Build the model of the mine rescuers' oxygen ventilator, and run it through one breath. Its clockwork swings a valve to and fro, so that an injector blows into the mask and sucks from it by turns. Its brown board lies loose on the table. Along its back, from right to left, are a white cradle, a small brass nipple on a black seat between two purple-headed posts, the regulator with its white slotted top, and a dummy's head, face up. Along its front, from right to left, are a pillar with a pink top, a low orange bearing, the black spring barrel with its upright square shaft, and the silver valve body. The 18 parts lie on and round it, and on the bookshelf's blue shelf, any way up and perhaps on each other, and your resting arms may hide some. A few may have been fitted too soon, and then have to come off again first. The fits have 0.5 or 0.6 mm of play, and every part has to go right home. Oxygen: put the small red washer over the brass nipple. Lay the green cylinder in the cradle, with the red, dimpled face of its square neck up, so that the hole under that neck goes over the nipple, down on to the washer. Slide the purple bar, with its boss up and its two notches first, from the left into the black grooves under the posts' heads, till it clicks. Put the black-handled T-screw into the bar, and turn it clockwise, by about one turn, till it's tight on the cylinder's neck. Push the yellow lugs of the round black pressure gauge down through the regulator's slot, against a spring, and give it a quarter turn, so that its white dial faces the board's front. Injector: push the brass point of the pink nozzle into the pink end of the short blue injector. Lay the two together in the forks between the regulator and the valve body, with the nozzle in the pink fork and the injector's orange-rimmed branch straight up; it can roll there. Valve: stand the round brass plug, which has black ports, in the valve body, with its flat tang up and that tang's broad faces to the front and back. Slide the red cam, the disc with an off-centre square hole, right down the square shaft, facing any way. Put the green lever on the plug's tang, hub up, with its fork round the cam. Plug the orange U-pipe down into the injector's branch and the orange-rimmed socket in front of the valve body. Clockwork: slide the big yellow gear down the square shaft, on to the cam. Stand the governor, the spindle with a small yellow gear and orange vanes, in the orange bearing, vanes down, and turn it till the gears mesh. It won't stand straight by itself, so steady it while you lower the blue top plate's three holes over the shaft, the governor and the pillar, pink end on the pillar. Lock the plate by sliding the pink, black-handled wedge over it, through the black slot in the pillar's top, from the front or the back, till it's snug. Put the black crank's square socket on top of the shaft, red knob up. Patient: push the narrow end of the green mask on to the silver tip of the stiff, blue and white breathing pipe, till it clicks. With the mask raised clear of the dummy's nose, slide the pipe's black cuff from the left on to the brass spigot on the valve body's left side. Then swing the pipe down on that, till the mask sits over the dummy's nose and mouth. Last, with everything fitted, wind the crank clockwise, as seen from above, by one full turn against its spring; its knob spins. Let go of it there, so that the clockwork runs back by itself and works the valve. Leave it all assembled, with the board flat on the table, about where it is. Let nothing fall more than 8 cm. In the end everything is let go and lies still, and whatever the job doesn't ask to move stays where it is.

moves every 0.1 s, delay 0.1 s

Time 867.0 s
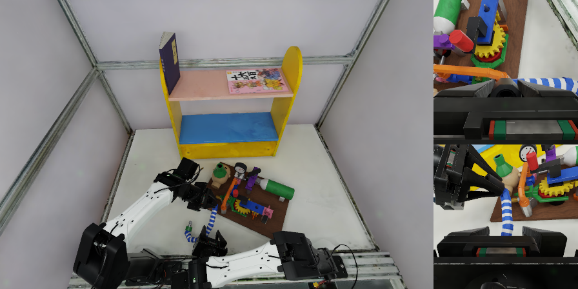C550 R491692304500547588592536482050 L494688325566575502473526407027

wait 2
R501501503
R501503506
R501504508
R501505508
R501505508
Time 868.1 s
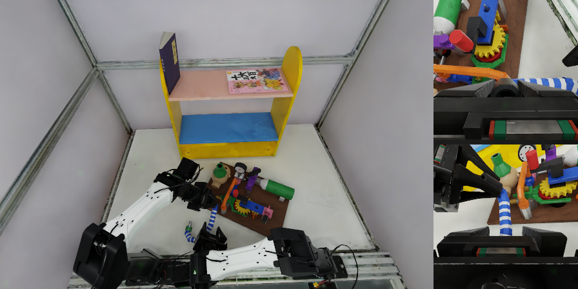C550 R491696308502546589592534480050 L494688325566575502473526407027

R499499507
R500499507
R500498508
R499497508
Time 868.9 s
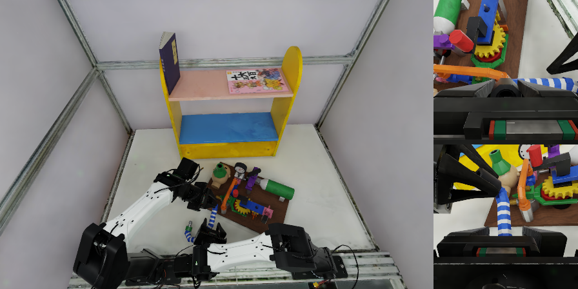C550 R491699313503546589592533480050 L494688325566575502473526407027

R500492500500498503500
R500492500500499503500
R500490500500499504500
R500490500500499504500
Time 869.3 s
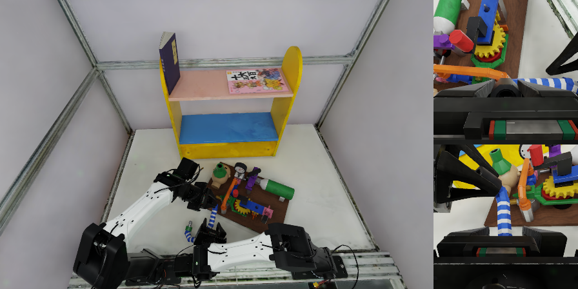C550 R491700313502546589592533481050 L494688325566575502473526407027

R500490500500499504500
R500490500500499503500
R501490500500499503500
R501490500500499503500
R501490499500499503500
R501490499500499503500
R501490499500499503500
R501490499500499503500
R501490500500499503500
R500491499500499503500
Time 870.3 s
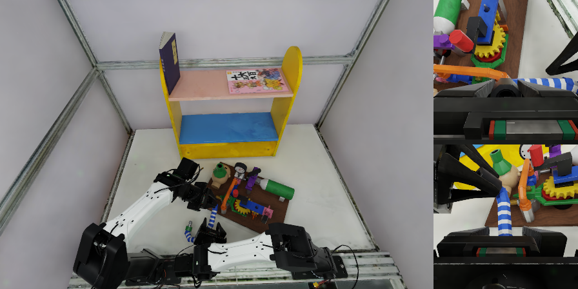C550 R491699313501546589592534481050 L494688325566575502473526407027

R499494499
R499499499
R500500499
hold
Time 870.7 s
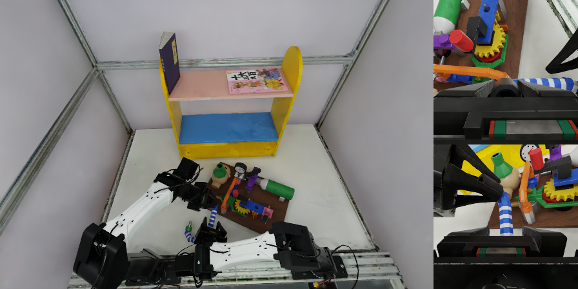C550 R491698313501546589592535481050 L494688325566575502473526407027

R499500500
R499500501
R499500501499499501460
R499500501499499501460
R499499500499500501477
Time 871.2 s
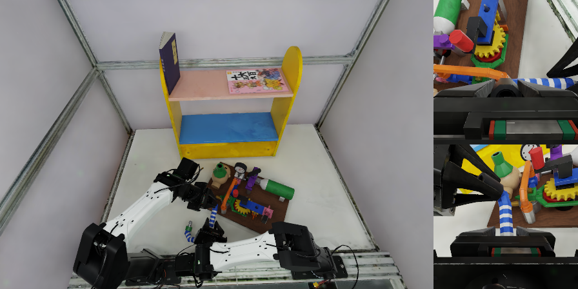C550 R491698313500546589592535481021 L494688325565576502473526407027

R499498500500500501488
R499498500500500502488
R499498500500500502488
R499498500
R499498500
R499498500500500501490
hold
R499499501
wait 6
R506494499501499499490 L500500499499500500514
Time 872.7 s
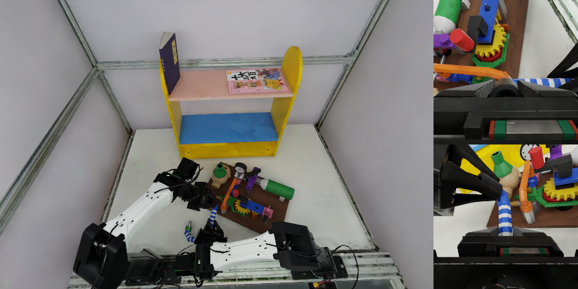C550 R491698314500546589592535481021 L494688326565576502473526407027

R513488497502498498490 L500500499499500500514
R539482492501498501490 L500500500499500500511
R560477488499498504490
R577476487494501510490 L495497501
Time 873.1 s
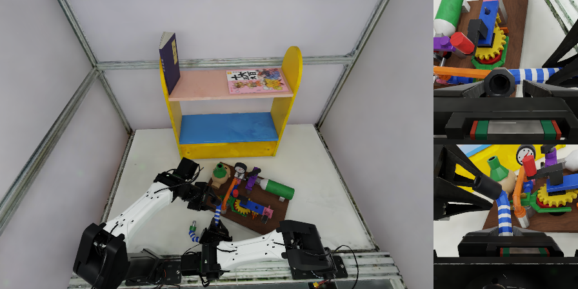C550 R502695313499546589593534483021 L495687325567574501473526407040

R579477488490505516490 L490493500
R578485489483510521490 L482482502
R580492490479514521490 L475471504503500501500
R583497492475520522490 L475470505511502503518
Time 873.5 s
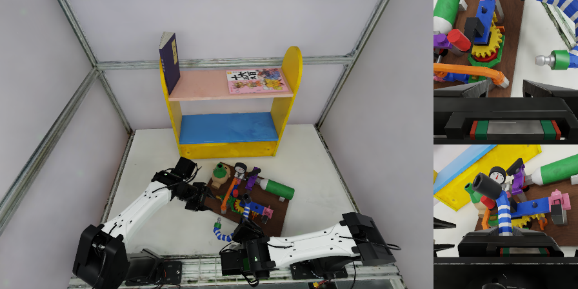C550 R528685311493555584582551473021 L491684325566575501474524406040

R585498494472525522490 L478475503516505505518
R582500497471533522490 L483485504527512509510
R578501496471537520490 L484491512537516512500
R567504494474541518490 L487496518545520515500
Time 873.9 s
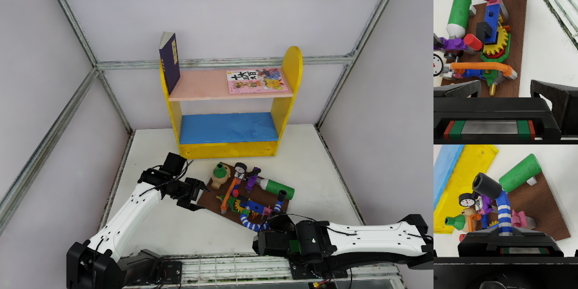C550 R554680313496571570550562439021 L486676325565575510466542416057

R558505493476542518490 L490501522548522517500
R546502493480544519490 L493505525550522519500
R538498494483545521490 L495505529551522520500
R530496495486545521490 L497503532553521520500
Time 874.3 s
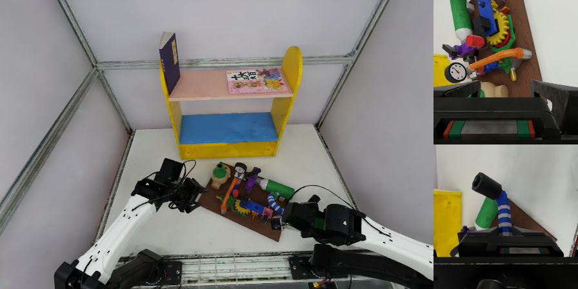C550 R575679315512583555502555416021 L484678327560575528442564450057

R526496496489545522490 L498499535555520521500
R523496498492546523490 L500497537556519521500
R520496500495546523490 L501495539557517522500
R518494502498546523490 L502493541558515522500
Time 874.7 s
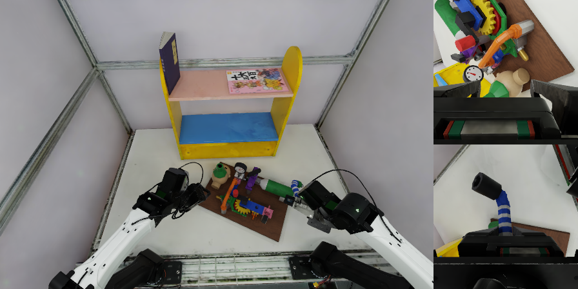C550 R587678315521589541449546427021 L484683331556569546424565496057

R517493505500546523490 L503491542559513522500
R517493508503546523490 L505489545560509523500
R518493512505546523490 L507486548562507523500
R519492516509545524490 L513487558560502522500
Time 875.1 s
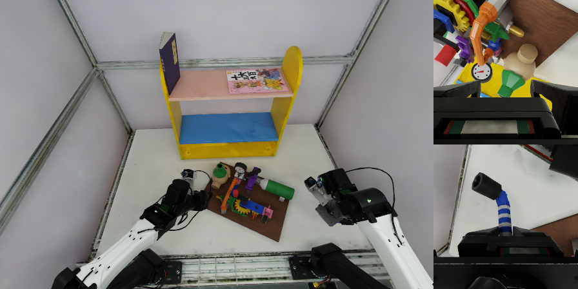C550 R598676315525592530413535465021 L486689338553555564415539536057

R522490522513545523490 L516488567558498521500
R528488528517545522490 L521483572546495512500
R534486534521544521490 L523477573536493505500
R536485537520536517490 L520464562529493498500
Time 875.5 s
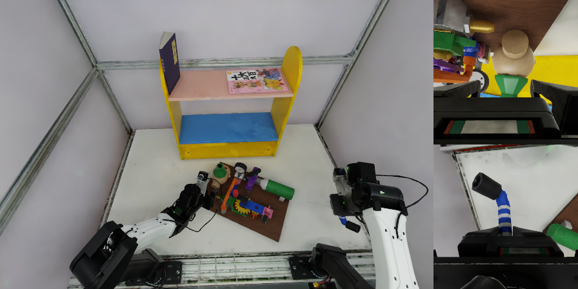C550 R610674317524593527404520519021 L491701353546545576413506548057

R536485539519528512490 L517456550524494494500
R521487534515515508490 L508459532519495493500
R508489527512506506490 L502471520513495495500
R499490520510501504490 L497481514509495497500
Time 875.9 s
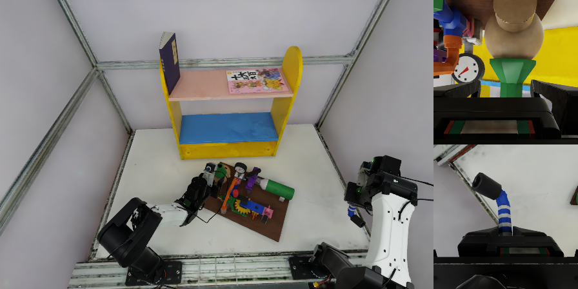C550 R620673323525592529410511543021 L497695362547532582413503549057

R497491516508500504490 L496484513508495498500
R498491515507500503490 L496485513507495499500
R498492514507500503490 L496486512507495499500
R498492514507500503490 L496486512507495499500
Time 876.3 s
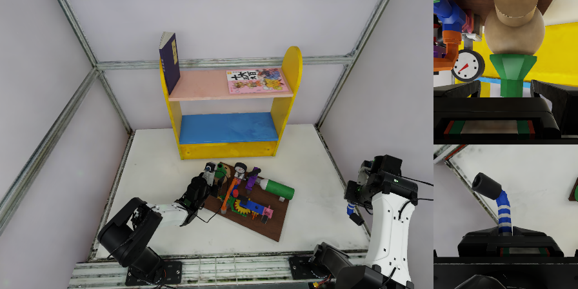C550 R620673324524592531410509544021 L497694362547532582413503549057

R498491514507500503490 L496486512507495498500
R498492514506499503490 L496486512507495498500
R498492514506499503490 L496486512507495498500
R498492514506499503490 L496486512507495498500
R498492514506499502490 L496487512507495499500
R498492514506499502490 L497488511506496499500
R499494512505500502490 L497488510505496499500
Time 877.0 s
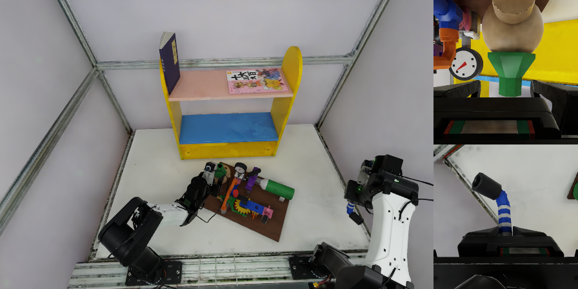C550 R620672325524591532410508544021 L497694363546530583412502548057

R499495511504500502490 L497488510505496498500
R499496510504500502490 L497489509505496499500
R498496510504500502490 L497490509505496499500
R498496510504499502490 L498490509505497499500
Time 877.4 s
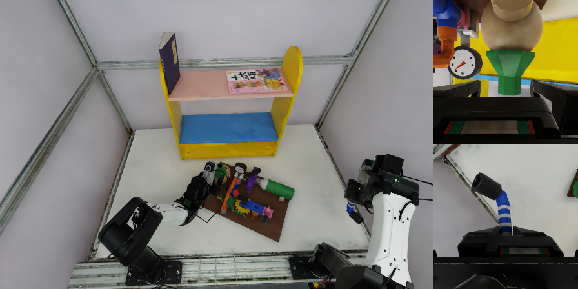C550 R620672325524591533411508544021 L497693363546530584412502548057

R498496510504499502490 L498490508505497499500
R498496510503499502490 L498490508505497498500
R499496509503499502490 L498490508505497498500
R499496509503499502490 L498490508504497498500
R499497509503499502490 L498491508504497499500
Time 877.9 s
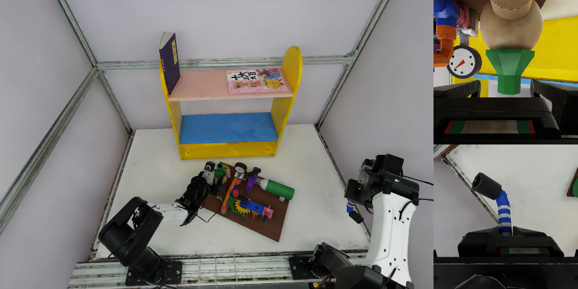C550 R620672325524591533410507544021 L497693364546529584412502548057

R499497509503500502490 L498491508504497499500
R499497509503500502490 L498491508504497499500
R499497509503500502490 L498492507504497499500
R499497509503499502490 L499493507503497499500
R499497509503499502490 L499494506503498499500
R499497509503499502490 L499494505502498499500
R499497509503500502490 L499495505502498499500
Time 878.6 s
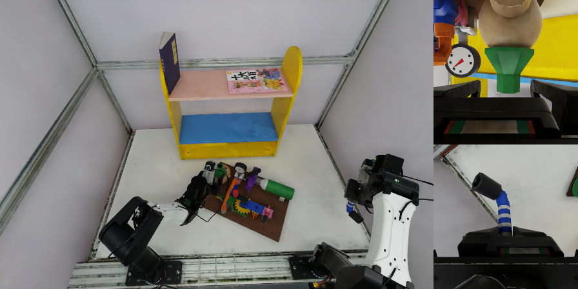C550 R620672325524591533410507544021 L497693364546529584412502547057

R499497509503500502490 L499495505502498499500
R499497508503500501490 L499495505502498499500
R499497507503500501490 L499495505502498499500
R499497507 L499495505502498499500
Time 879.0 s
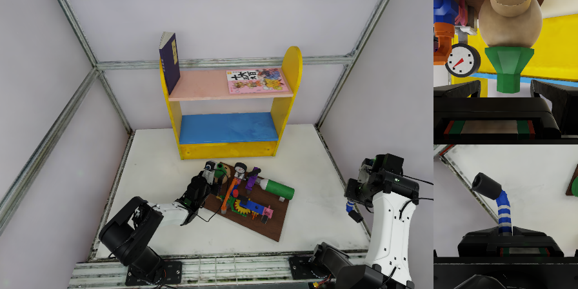C550 R620672326523591534410507544021 L497692364546529584412502547057

R499497506 L499496504
R499497506 L498497503
R499497506 L499497502
R499497506 L499498501
